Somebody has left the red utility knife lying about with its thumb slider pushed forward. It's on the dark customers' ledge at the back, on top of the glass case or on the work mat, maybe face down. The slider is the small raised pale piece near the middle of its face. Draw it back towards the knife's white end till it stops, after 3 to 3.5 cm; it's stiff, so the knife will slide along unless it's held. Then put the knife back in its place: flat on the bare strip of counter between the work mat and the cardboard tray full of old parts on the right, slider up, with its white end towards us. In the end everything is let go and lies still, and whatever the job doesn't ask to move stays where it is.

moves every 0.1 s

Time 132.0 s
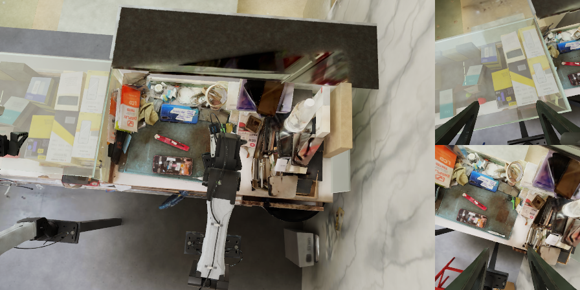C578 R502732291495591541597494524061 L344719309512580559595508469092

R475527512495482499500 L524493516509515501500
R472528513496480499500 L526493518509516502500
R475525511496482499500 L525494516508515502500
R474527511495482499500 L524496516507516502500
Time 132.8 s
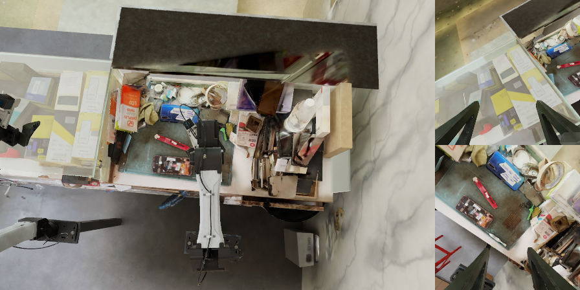C578 R489748300488595528582493557061 L355715319524570568584520449092

R474525510496482500500 L520497511508516502500
R473528510495482500500 L516499506505512501500
R472528511496480500500 L512500502502508500500
R474525509496482500500 L509499501502506499500
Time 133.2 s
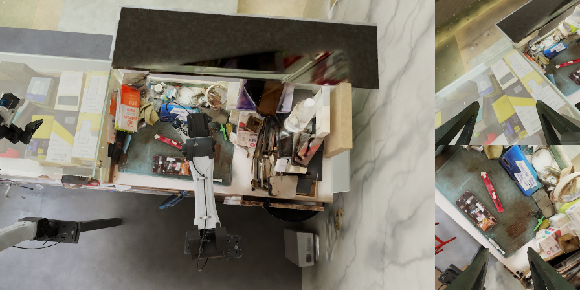C578 R482758303486597520570495571061 L357715321529567568579524443092

R474527509495482500500 L508499502501505499500
R473527511495481500500 L507499501501504499500
R473525512496482500500 L507499501501504499500
R474526513497480500500 L507498501502504499500
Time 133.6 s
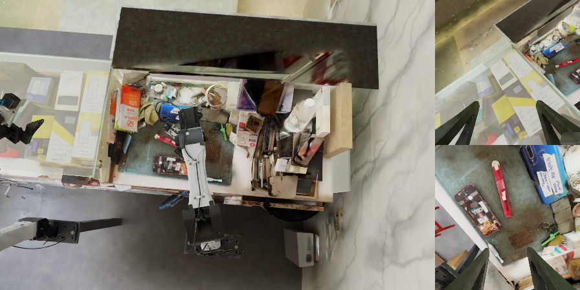C578 R476769305487599508557501582061 L358715321530567568578523442092

R476524513498480501500 L507498501502504499500
R478523512498481501500 L506498501501503499500
R482522509499486502500 L506498501501503499500
R485517508501490503500 L506498501502503499500
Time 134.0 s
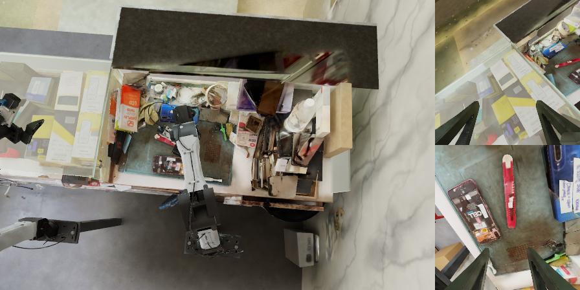C578 R471778307488599503543503590061 L358715321530567568578523442092

R487514505501493503500 L506498501501503499500
R489515500499494502500 L506498501501503499500
R490517497498495502500 L506497501501503499500
R491516496497496502500 L506497501501503499500
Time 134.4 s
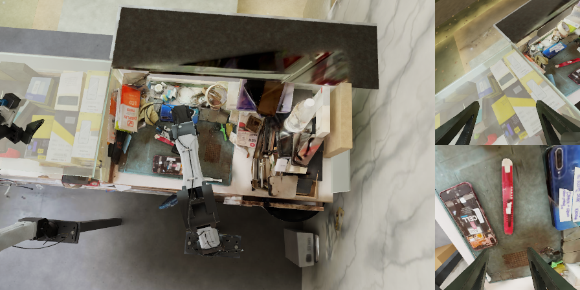C578 R470781309487599504539502592061 L358715321530567568578523442092

R493509497498497502500 L506497501502503499500
R493503499500498503500 L506497500502503499500
R494499501501498503500 L506497500501503499500
R494498501501499503500 L506497500501503499500
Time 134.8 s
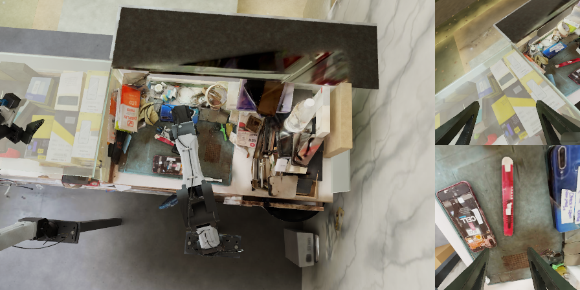C578 R470782309487599504539502592061 L358715322530567568578523442092

R494498500501499503500 L506497501502503499500
R494498500501499503500 L506497501502503499500
R494498500501499503500 L506497500501503499500
R494498499500499503500 L506497500501503499500
R494498499500499503500 L506497501502503499500
R495498499 L506497500502503499500
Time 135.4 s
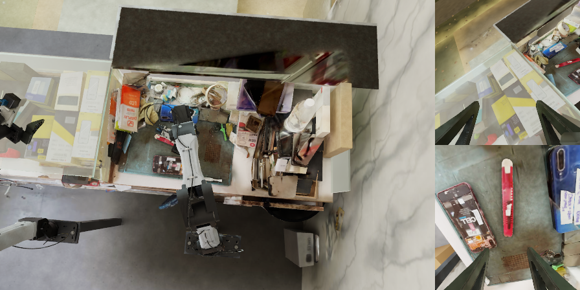C578 R470782309487599504539502592061 L358715322530567568578523442092

R496498499 L506497500501503499500
R496498499 L506497500501503499500
R497498499 L506497500502503499500
R497498499 L506497501502503499500
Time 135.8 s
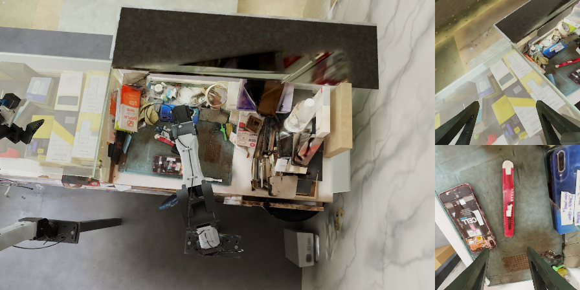C578 R469782309486599504538502592061 L358715322530567568578523442092

R497498499 L506497500501503499500
R498498500 L506497500502503499500
R498498500 L506497501502503499500
R499498500 L506497500502503499500
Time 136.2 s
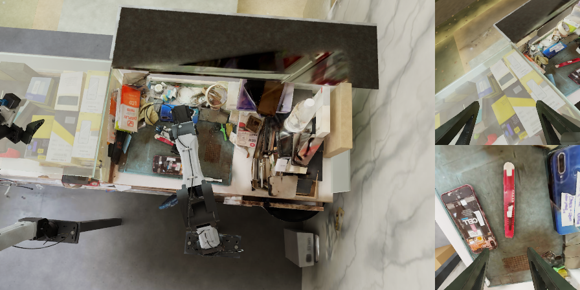C578 R469782309485599504538503592061 L358715321530567568578523442092

L506497500502503499500
L506497500501503499500
L506497500502503499500
L506496501502503499500
L506496500502503499500
L506497500502503499500
L506496500502503499500
L506497500502503499500
R499511501501500500486 L506496500502503499500
R498524503501500500486 L506496500502503499500
R498534501499500500493 L506496500502503499500
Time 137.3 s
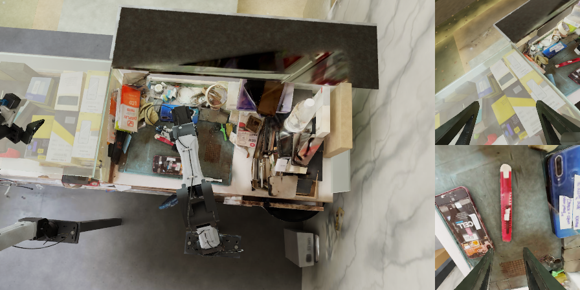C578 R468785311484598507538499593048 L358715321530567568578523442092

R499537498497500499500 L506496500502503499500
R500534496495500499500 L506496501502503499500
R500533494495501498500 L506497500502503500500
R500530496496501499500 L504498500
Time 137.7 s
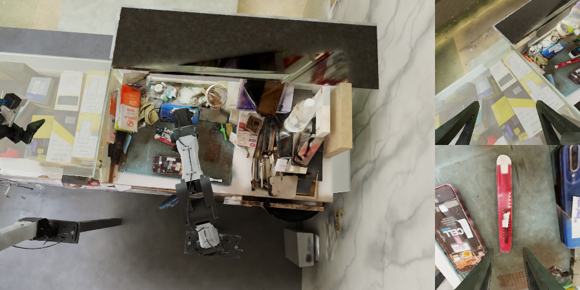C578 R468791312483598508537499593047 L359715322531567568578523441092

R500526496496501499500 L503498500
R501526495495501499500 L503498500
R501525495496501499500 L502498500
R501524495496501499500 L502498500
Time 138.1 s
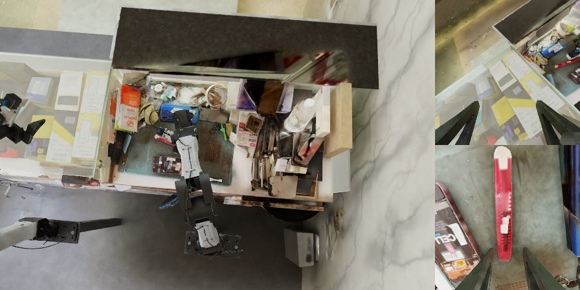C578 R467795312483598508537499593047 L359715322531567568577524441092

R501518494496501499500 L502498500
R501513495496501499500 L502498500
R501508495496501499500 L502498500
R501504496496501499500 L502498500
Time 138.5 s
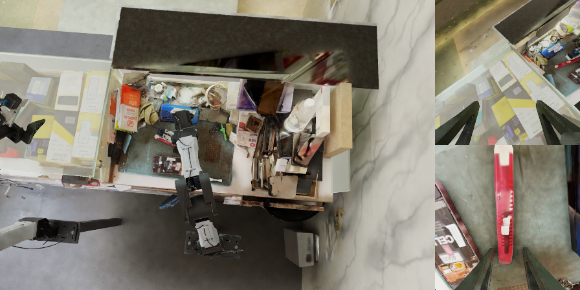C578 R468796311484598507537499593047 L359715322531566568577524441092

R501504496496501499500 L502499500
R500504499 L502499500
R499504501
R499504501
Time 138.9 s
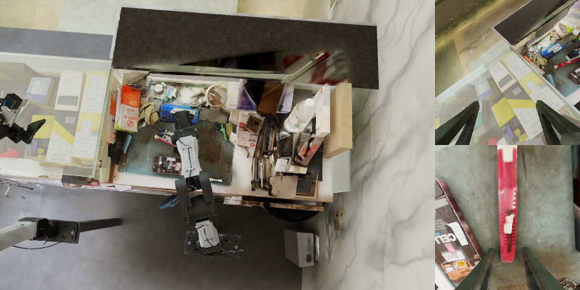C578 R468796310484599506537501593047 L359715322532566568577524440092

R499504501
R499504501
R500504501
R500504502
R500504502
R500503502
R499504502
R499504502
R500504502
R500503502499501499460
R500504502499501499460
R500503503499501500477
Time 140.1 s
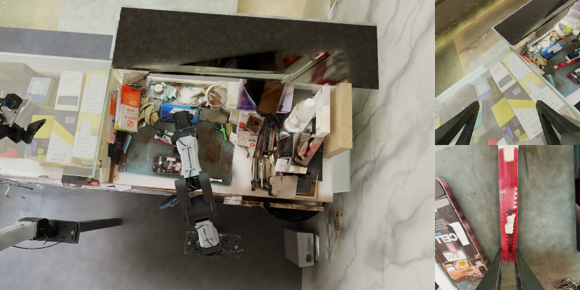C578 R468796310484599505537501593020 L359715322532566568577524440092

R500504503499501499482
R500504503499501499482
R500503503499501499482
R501488503 L504497498503505500500
R502474503500501500490 L509495498507510501500
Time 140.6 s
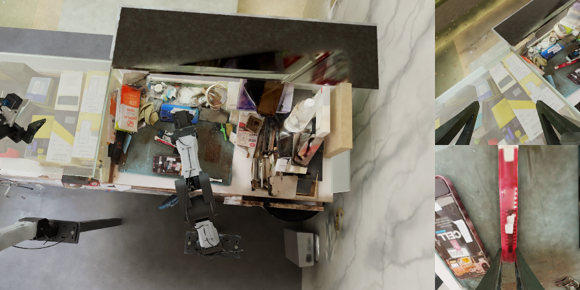C578 R468795309485599502537503593020 L360714322533565568575525439092

R501474506 L509495496507510502500
R500464510508499502490 L511493495508511503500
R500454510512497503490 L514492495509512503500
R499454510512497503490 L513494495508511502500
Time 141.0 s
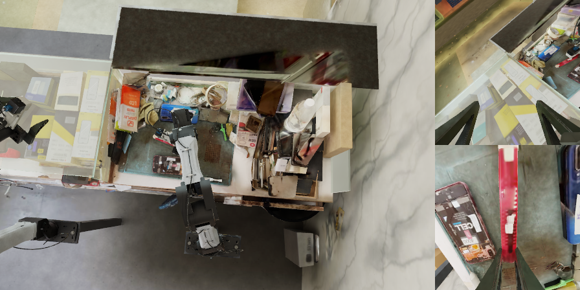C578 R468786309484598506536500593020 L364712322539559570568532434092

R497452511515494503490 L515494494509512503500
R496453511517492504490 L518492493510513503500
R496461509515493503490 L516492493509512503500
R494459508516492503490 L517492493509512503500
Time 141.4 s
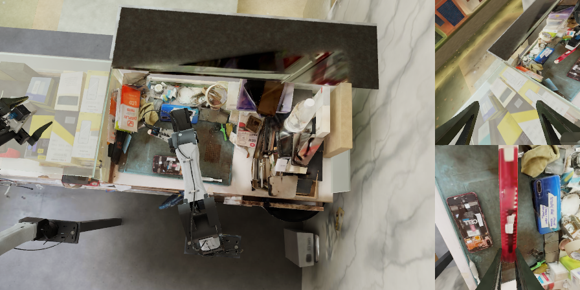C578 R467773311480596520530487594020 L369710321547553571559541431092

R492459509516491503490 L519491494510512503500
R493466507514492502490 L517493494508511503500
R491462508516492502490 L517492493509511503500
R490458509517491503490 L518491494510512503500
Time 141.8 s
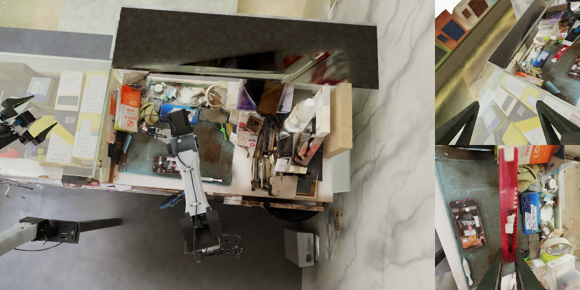C578 R465763313476592532523474594020 L375707320554547570550550429092

R491463507515492502490 L516493494509510503500
R491459509517492502490 L517493494510510503500
R489455511518492502490 L519492493511511503500
R491459509516493502490 L516493494509510503500
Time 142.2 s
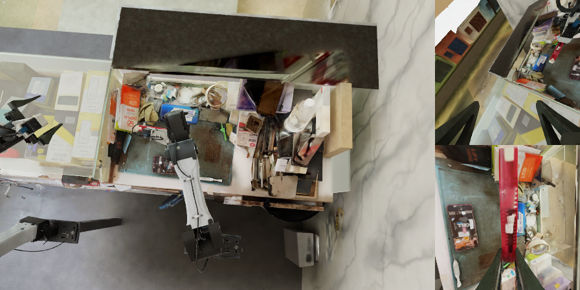C578 R462753315471586543516460590020 L381704319560540569541559430092

R490454510518492502490 L516493493509510503500
R490450511520492502490 L518491494511511503500
R490454510518493502490 L516493494509510502500
R490451509519493502490 L517493493510510502500
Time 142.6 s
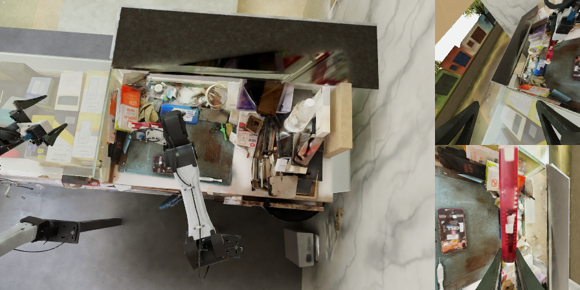C578 R459742317466577554510446584020 L387701317567533567533567433092

R490449510520492501490 L518492493511510503500
R491454509517493501490 L516493493509509503500
R491451508519493501490 L516493494510509503500
R490448509520493501490 L518492495512510502500
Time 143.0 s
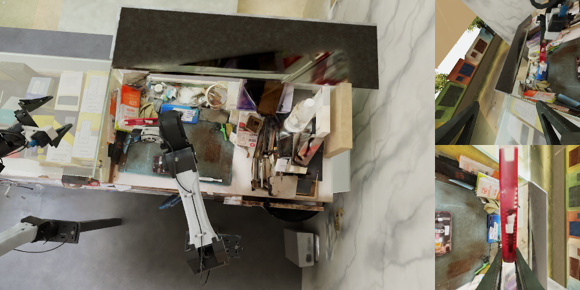C578 R456731320461568563505434575020 L393697316573527563525575439092

R492453507518494501490 L516495495510509502500
R490452509519494501490 L518496495510510503500
R489451511521493500490 L522495496512511503500
R488446511522493500490 L525495497514511503500
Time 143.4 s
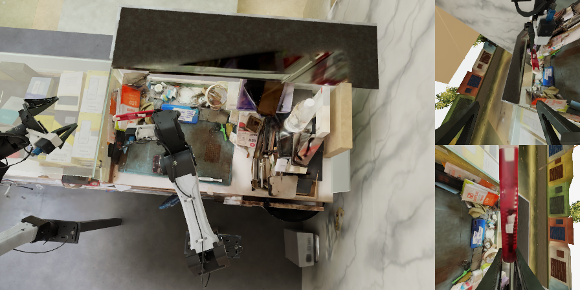C578 R453719323456555571500421561020 L399692314579518558518584450092

R489443509523493499490 L525500500512511503500
R492452506518495500490 L518505502508508503500
R492452505519495499490 L519505503509508503500
R491449505522495500490 L523503503511509503500
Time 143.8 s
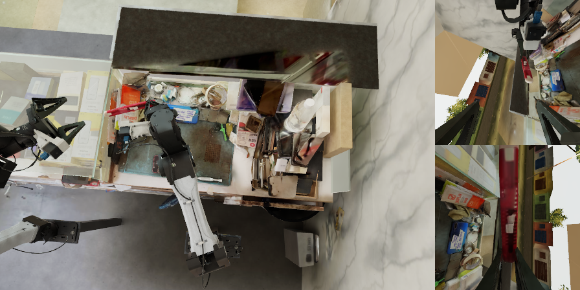C578 R450707326452541577496411545020 L406690313585510552513591461092

R493457504518496500490 L518505503508508503500
R495460502518496499490 L519507506509508503500
R495458503521496499490 L521504507512509502500
R496465501517497500490 L517506506508507503500
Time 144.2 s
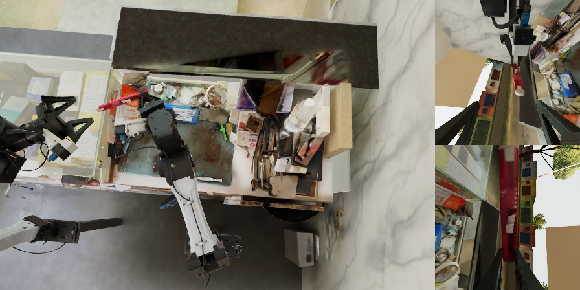C578 R447696329448526581494404527020 L412689314589505545509596472092

R499479498510499500490 L517510508507507503500
R500488497505500500490 L518505509509507502500
R501490498503500500490 L516504507508506501500
R501492498 L514503507504504501500
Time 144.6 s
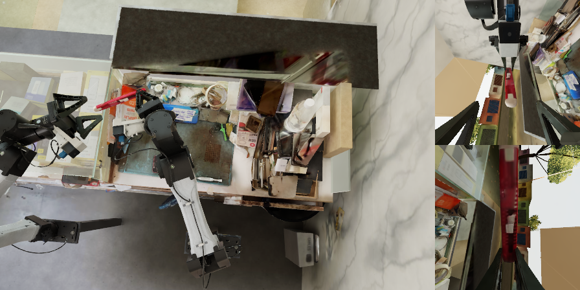C578 R446694329447523582493403523020 L417692316592503539505598479092

R502492498 L512499506503502501500
R502492499 L512498507
R502492499 L511495508
R502492499 L509493509
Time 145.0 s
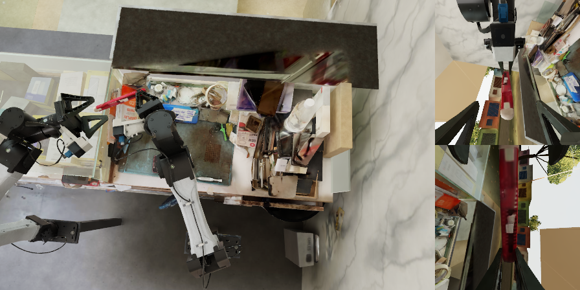C578 R446694328447523582493403522020 L421693316593504536504598479092

R502492499 L507493509
R502492499 L501493508501497499500
R502492499 L497492507502496499500
R502493499 L496492507502497499500
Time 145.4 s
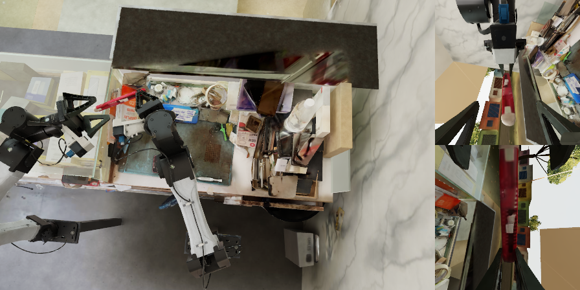C578 R446694328447523582493403522020 L422693316593504536504598480092

R502493499 L496493506501497499500
R502493499 L497493506501497499500
R502494500 L496493507501496499500
R502495500 L496493507501496499500
R502495500 L496493507501497499500
R502495500 L497493506501497499500
R502495500 L497494506501497500500
R502495500 L496494507501496500500
R501495500 L496494507501497499500
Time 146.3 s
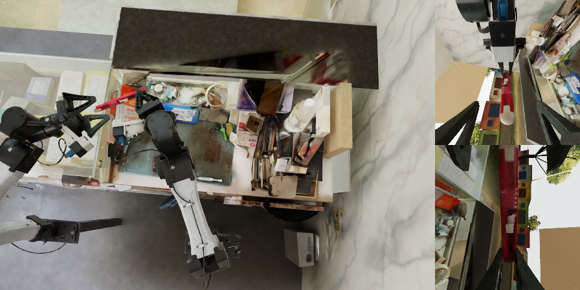C578 R446693328447522582493403522020 L422692316593503536504598480092

R501496500 L496493506501497499500
R501497501 L497494506500497499500
R501498501 L497494507500497500500
R501498501 L496494507500496500500
L496494507500496500500
R501499501 L496494507501497499500
R501499501 L497494506501497499500
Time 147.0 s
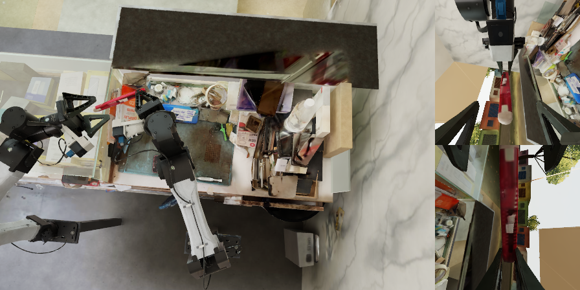C578 R447693328447522582493403521020 L422692316593503536504598481092

R501499501 L497494506500497499500
L496495507500496500500
L496494507500497500500
L497494506500497500500
L497494506500497500500
L496494507501496499500
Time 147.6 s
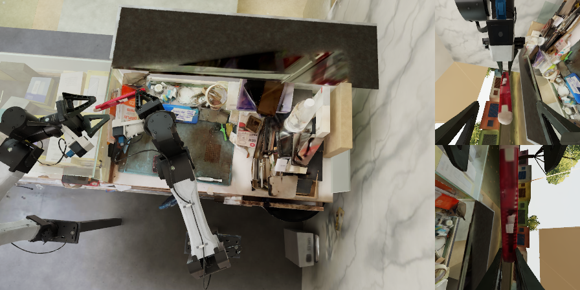C578 R447692328447522582493403521020 L422692316593503536504598480092

L496494507501497499500
L499494507501496500500
L502495507500495500500
L502496505501495500460
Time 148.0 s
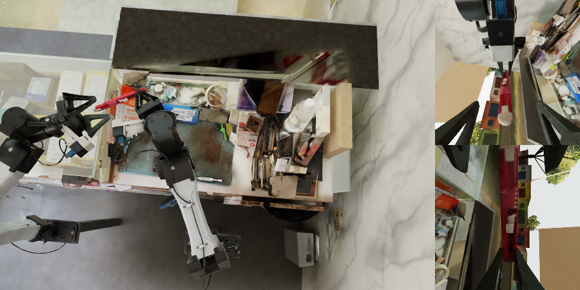C578 R447692328447521582493403521020 L423692316593503536504598481081

L502497504501495500460
L500497505500496500460
L499497505500496500460
L498497505500497500460
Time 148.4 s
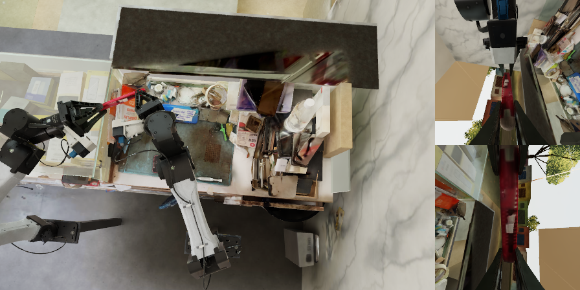C578 R446692328447522582493403521020 L423691316593502538505598482020

L498499504500497500479
L498500504499497500482
L498501504499497500482
L498501504499497500482
L498501504
L498501504
L498501504
L498501504
L498501504
L498501504
L499501504
L499501504
R500500501500501501532 L498501504
R500500501500501501532 L498501504
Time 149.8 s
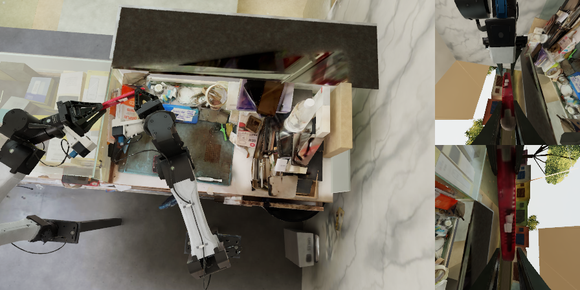C578 R447691328447520582495402521039 L423691317592502540505598482019

R500502500500500500522 L499501503
R500505499
R499505499500499496500
R499506499500499496500 L501501498
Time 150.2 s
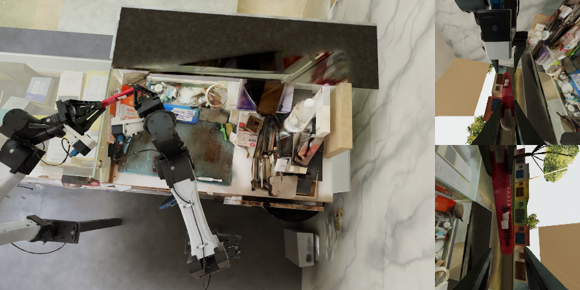C578 R447691328447519583497402521050 L423691318591502542506598483019

R503504493500499496540 L501501497
R506503487500498496540 L501501497
R511502480500497496521 L501501498
R512507476500495496500 L501501498
